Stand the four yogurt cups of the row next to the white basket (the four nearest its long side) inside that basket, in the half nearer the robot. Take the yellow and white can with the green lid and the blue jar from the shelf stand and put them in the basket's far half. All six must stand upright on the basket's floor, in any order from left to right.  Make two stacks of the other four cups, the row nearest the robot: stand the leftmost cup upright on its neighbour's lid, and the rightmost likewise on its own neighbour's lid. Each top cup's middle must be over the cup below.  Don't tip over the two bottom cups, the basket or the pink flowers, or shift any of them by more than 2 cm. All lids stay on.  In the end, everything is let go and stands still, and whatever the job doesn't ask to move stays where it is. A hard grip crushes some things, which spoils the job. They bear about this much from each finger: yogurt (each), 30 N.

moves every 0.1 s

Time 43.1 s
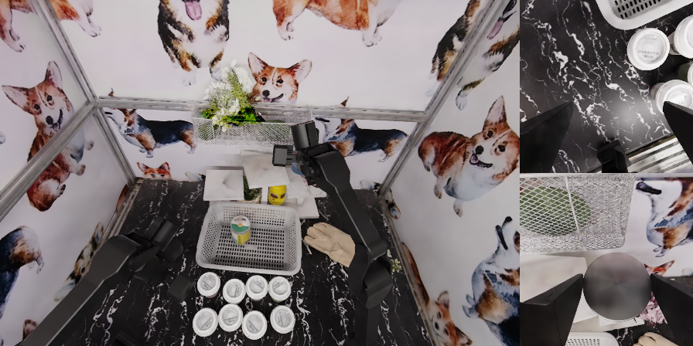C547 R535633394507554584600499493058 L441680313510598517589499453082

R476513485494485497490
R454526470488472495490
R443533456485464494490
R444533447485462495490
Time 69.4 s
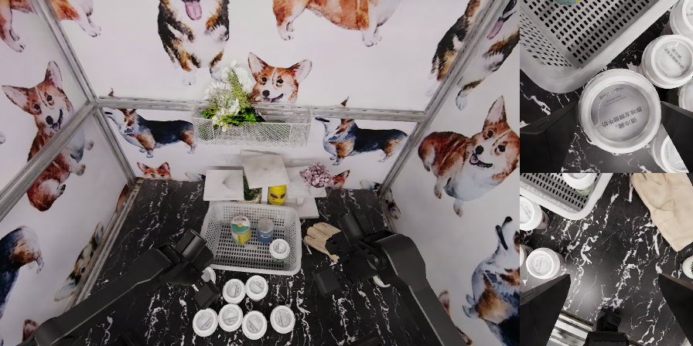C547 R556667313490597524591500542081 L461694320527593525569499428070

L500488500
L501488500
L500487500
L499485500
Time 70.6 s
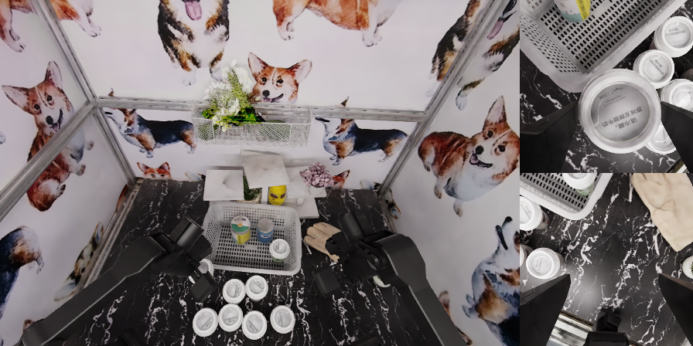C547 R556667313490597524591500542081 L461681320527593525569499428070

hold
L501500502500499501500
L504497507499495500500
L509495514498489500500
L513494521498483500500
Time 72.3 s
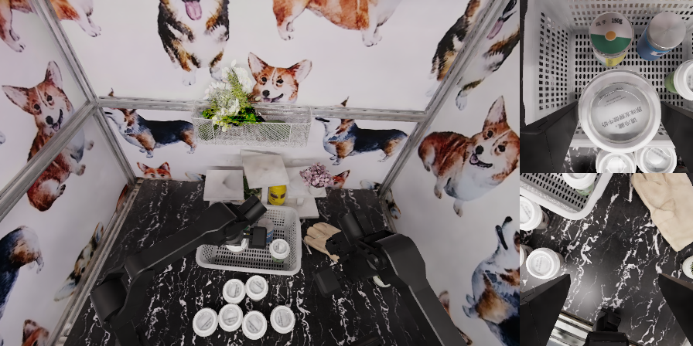C547 R556667313490597524591500542081 L484681345503593536600499494070

hold
hold
L500506501
L503522503
L505540505
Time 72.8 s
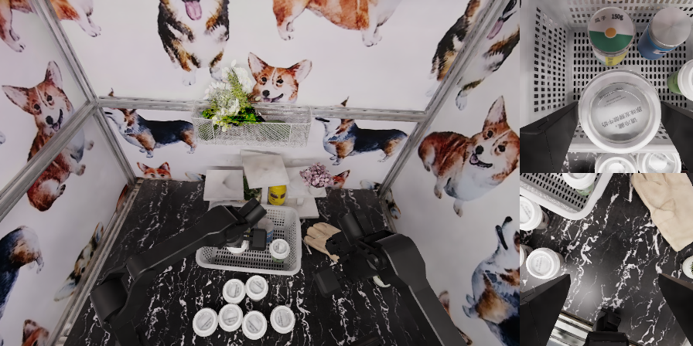C547 R556667313490597524591500542081 L485687346503593536600499494070

L504554504
L501557500
L498549498
L497532497
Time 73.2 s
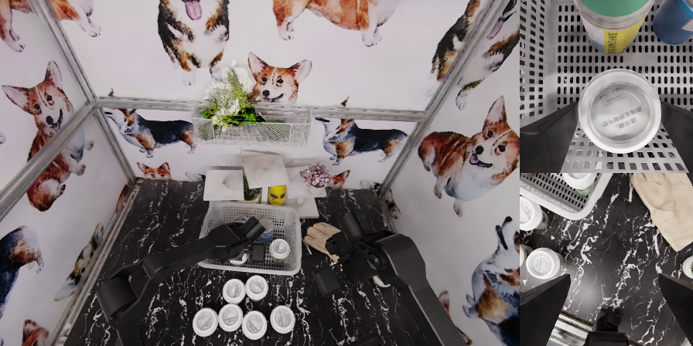C547 R556667313490597524591500542081 L484706346503593537600499494070

L498512499
L500504499
L500503498
L499503498
L500503498
L499504498
L499503499
L499503498
L500503499
L500503498
L500502498
L500503498
L500503498
L500503498
L499503498
L499503499
L500502499
L500503498
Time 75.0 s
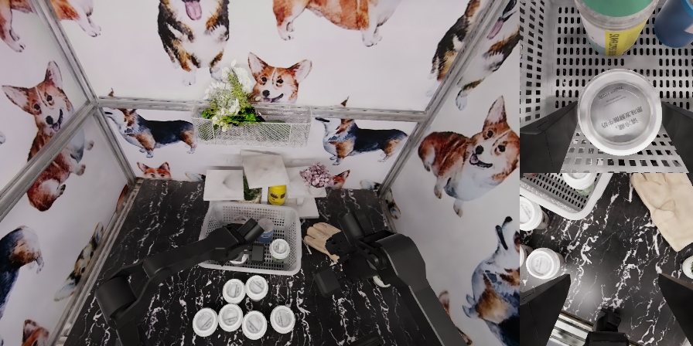C547 R556667313490597524591500542081 L484707346504592539600498495070

L500503499499500501514
L499503499499500501512
L500501499500500501507
L501498502
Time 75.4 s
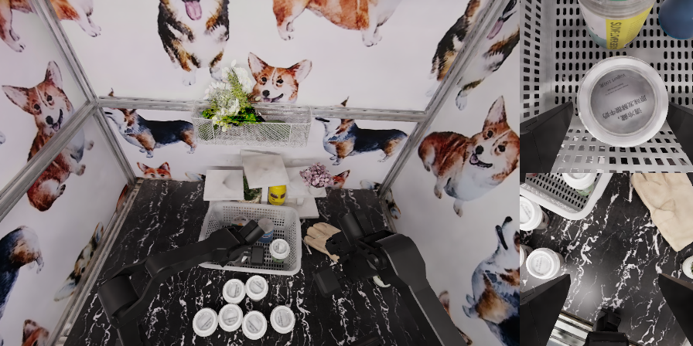C547 R556667313490597524591500542081 L484709345502593537600500494082

hold
hold
hold
L500495497
L499489495
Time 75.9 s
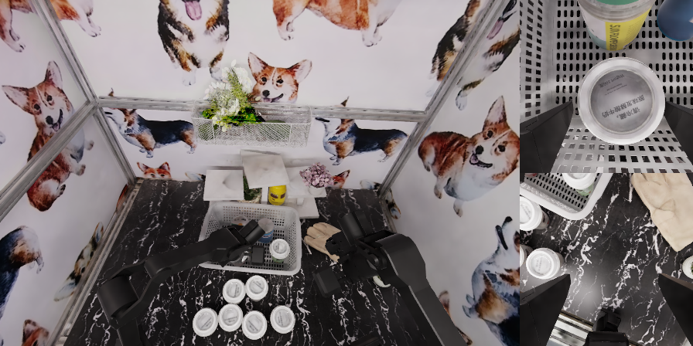C547 R556667313490597524591500542081 L484708345502593537600500494082

L500486494
L499486494
L499486494
L500490496
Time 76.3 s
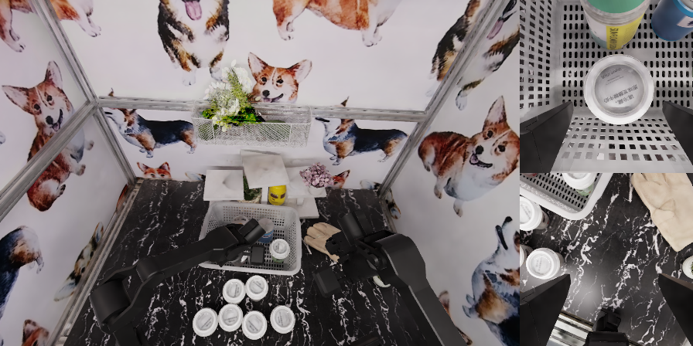C547 R556667313490597524591500542081 L484702343502593537600500494082

L500490496
L500488495
L500486494
L499487494
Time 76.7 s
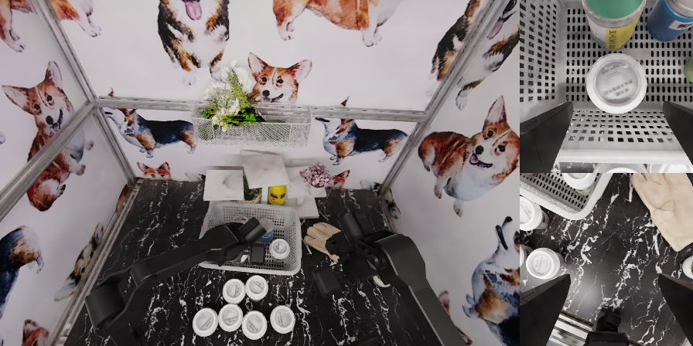C547 R556667313490597524591500542081 L484697341502593537600500494082

L500487494
L500490496
L500495498
hold
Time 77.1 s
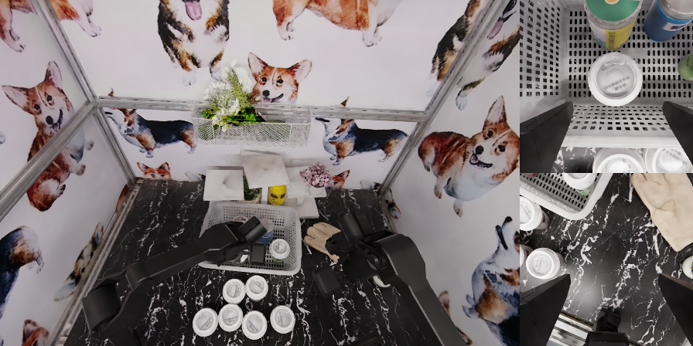C547 R556667313490597524591500542081 L484694339502593537600500494082

hold
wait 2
L500500497499502500500
L500501487497509501500
L501503474496518502500
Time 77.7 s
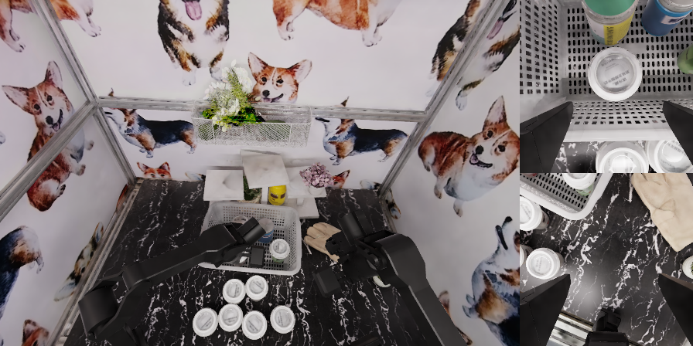C547 R556667313490597524591500542081 L484694336504594535599501487082

L502505463495526503500
L499506458495530503500
L497506459495531502500
L497507461496529502500
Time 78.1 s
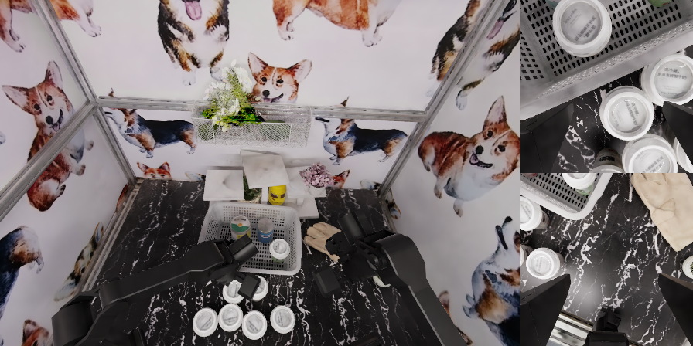C547 R556667313490597524591500542081 L483696320513596524586501449082

L497507469497523502500
L497504480498514501500
L498502492499506500500
L500501498
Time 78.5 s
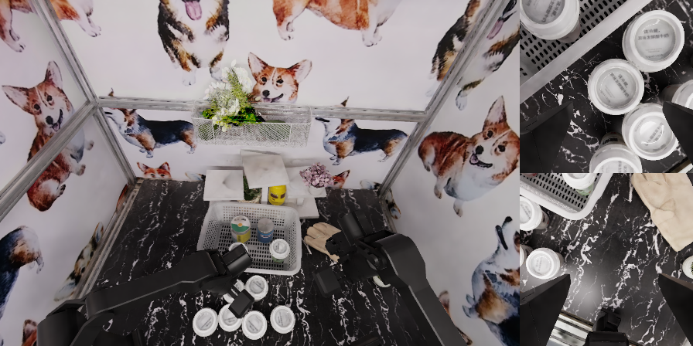C547 R556667313490597524591500542081 L482697313517597519576500434082

hold
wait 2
L503509502
L506528507500498500500
L507543509
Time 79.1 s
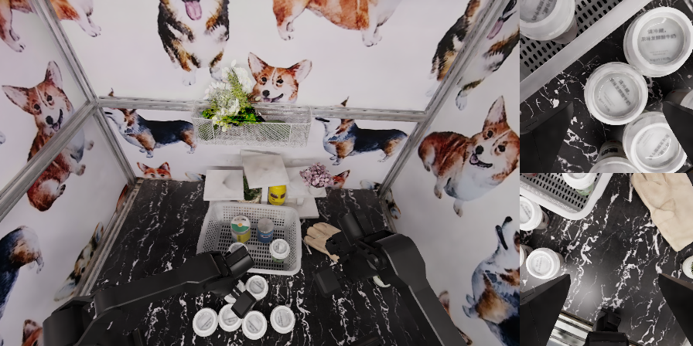C547 R556667313490597524591500542081 L483703315517597519576500435082

L504539507499498501500
L502518503
L501504500
hold
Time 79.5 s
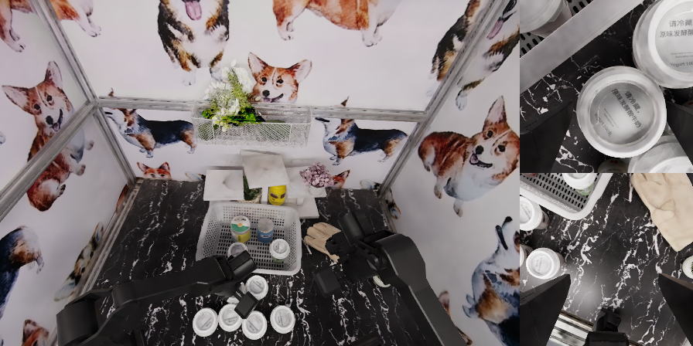C547 R556667313490597524591500542081 L484711316516597519577500436082

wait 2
L500500500500500500495
L500499500501500499495
L500500500500500500492
L499500500500500500492
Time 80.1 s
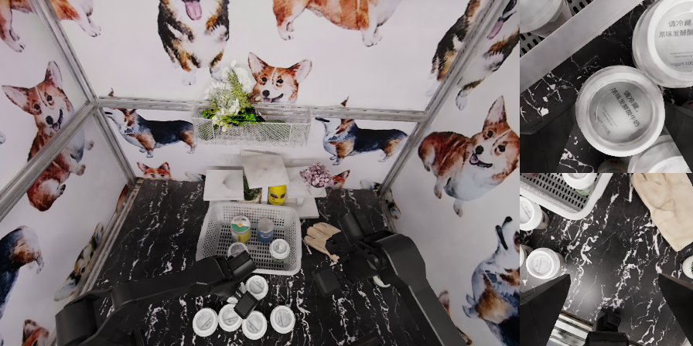C547 R556667313490597524591500542081 L484711316516597519577500436074

L500500501500500500492
L500501500500500500492
L501500500500500500495
L500500500500500500495
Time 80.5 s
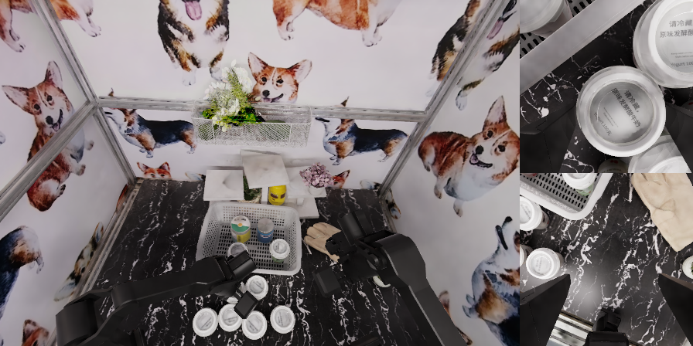C547 R556667313490597524591500542081 L484711316516597519577500436071

L498494501500500500506
L496489501
L496486502
L496485503
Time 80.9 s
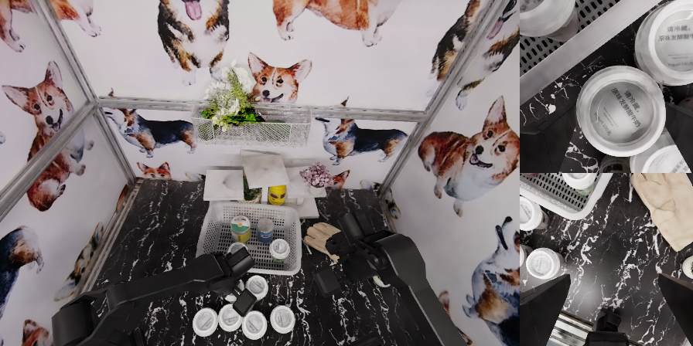C547 R556667313490597524591500542081 L483707316515597519577500437071

L496485503
L497489502
L499489501
L499487499
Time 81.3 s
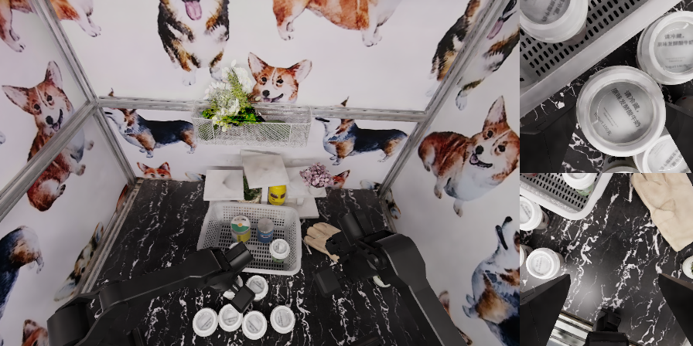C547 R556667313490597524591500542081 L482702317515597519577500437071

L499484499
L501484500
L500485500
L500484500
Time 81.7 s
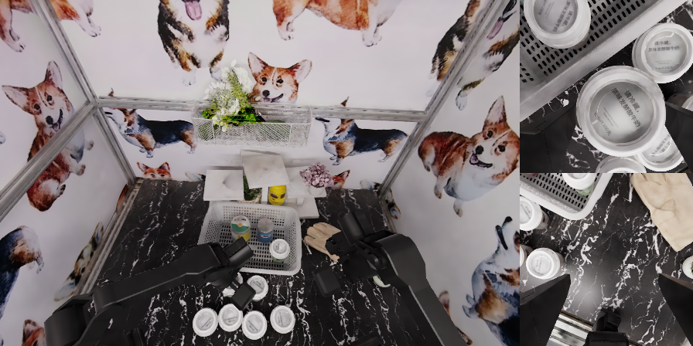C547 R556667313490597524591500542081 L482696317515597519577500437071

L499484499
L500488500
L500487500
L500485500
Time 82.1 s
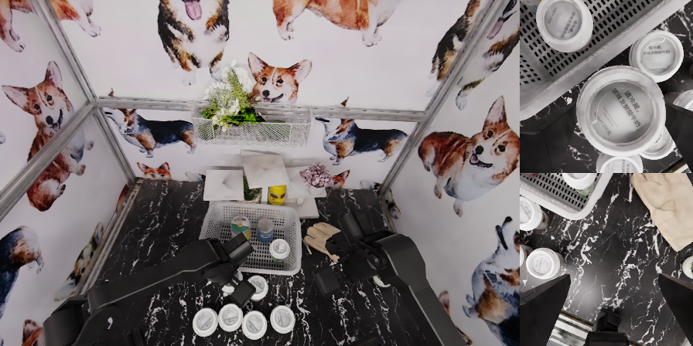C547 R556667313490597524591500542081 L482691317515597519577500437071

L500485500
L500485500
L499485499
L499484500
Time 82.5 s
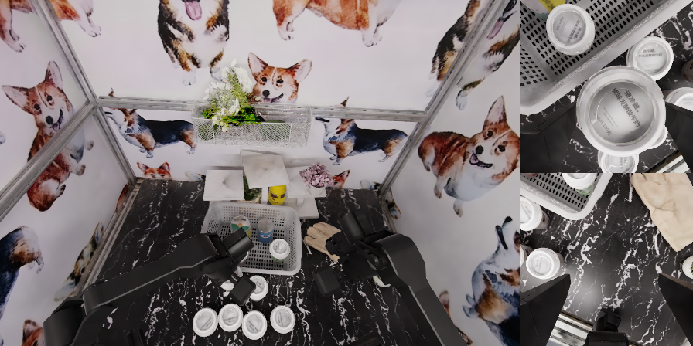C547 R556667313490597524591500542081 L482685317516597519577500437071

L500485500
L500487500
L500494499
hold
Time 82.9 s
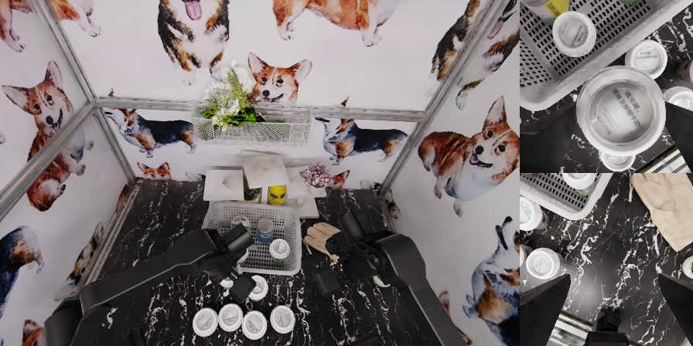C547 R556667313490597524591500542081 L482681317516597519577500437071

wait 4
L500500501
L499500504500502501500
L500498508500505501500
L499499512500508502500
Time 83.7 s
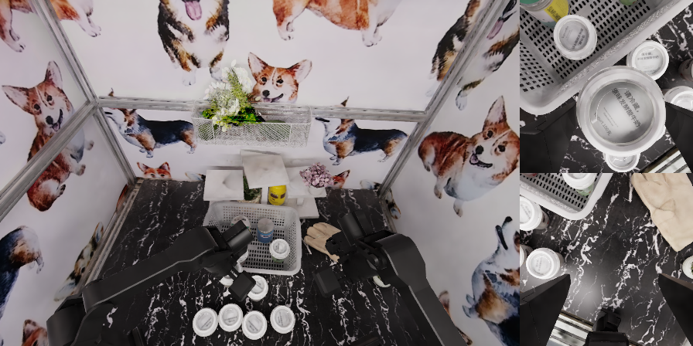C547 R556667313490597524591500542081 L482681319515597518574501433071

L498498515500510502500
L497499517499512503500
L496498521499514503500
L495498523499515502500
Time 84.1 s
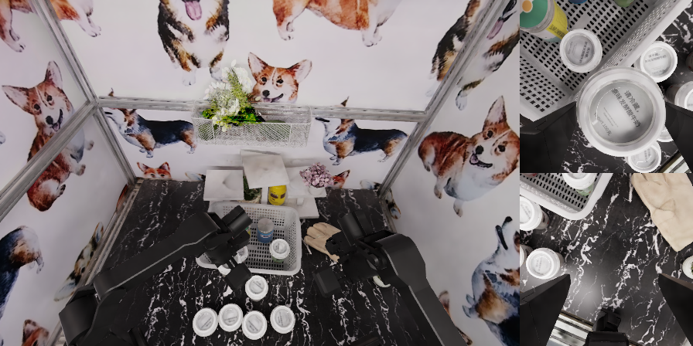C547 R556667313490597524591500542081 L481680326515598513561501421071

L494498524499516502500
L492499526499517502500
L491499527500517501500
L489499528500518500500
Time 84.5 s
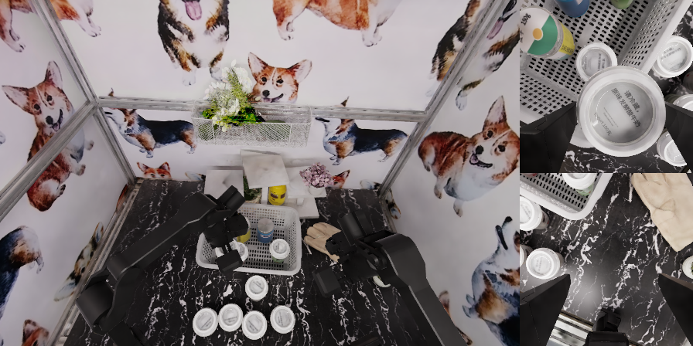C547 R556667313490597524591500542081 L478680337517598507542500409071

L488500527500517500500
L488500526500516499500
L487500524501516499500
L487500522501515498500
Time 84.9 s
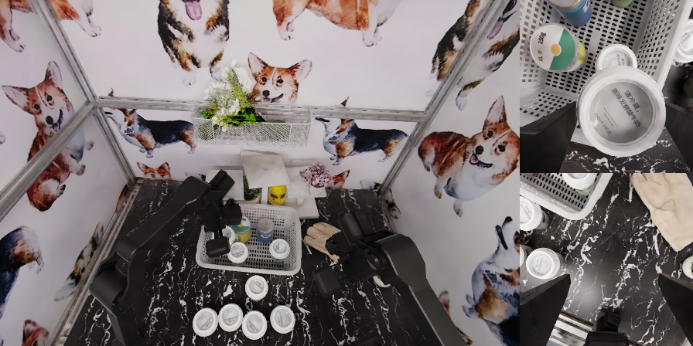C547 R556667313490597524591500542081 L474680347521598503520498402071

L487502520501513499500
L489501517501511499500
L490500515501509499500
L493500511501506498500
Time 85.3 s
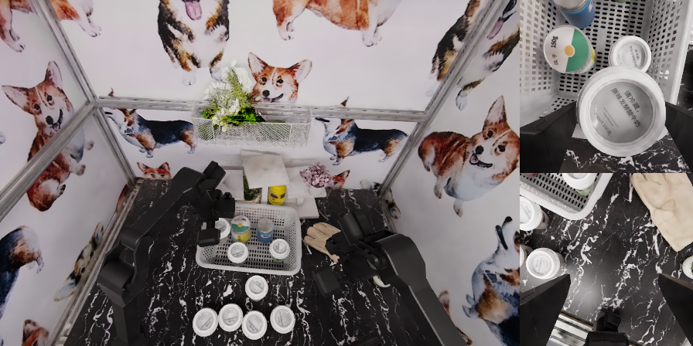C547 R556667313490597524591500542081 L470681353523597500507499400071

L496500506501504499500
L498500502
hold
hold
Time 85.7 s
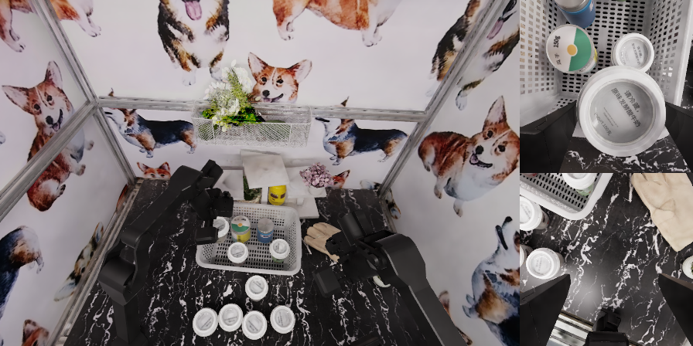C547 R556667313490597524591500542081 L469681354524597500504499400071

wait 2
L501506502
L502522506
L503541508
L501554508
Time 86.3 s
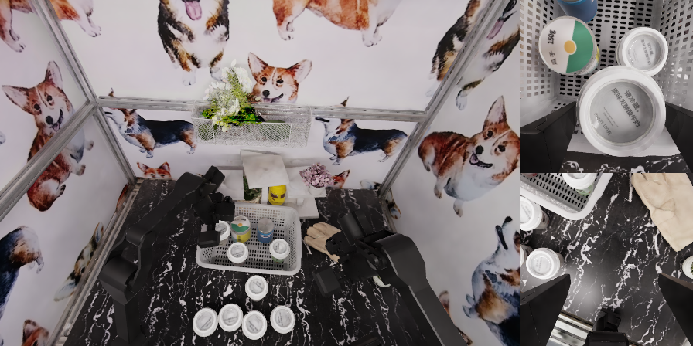C547 R556667313490597524591500542081 L470692356524597500503499400071

L499558504
L498550500
L498533498
L499514499
